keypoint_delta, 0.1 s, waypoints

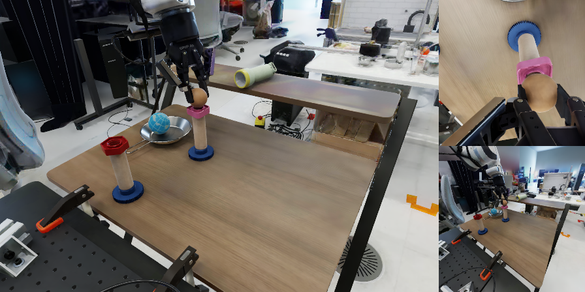R -58 248 585, 21 94 -27, 79 0 62, 33. Camera 401, -2 55 84, 100 4 0

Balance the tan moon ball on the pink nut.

R499503499527499520475499479
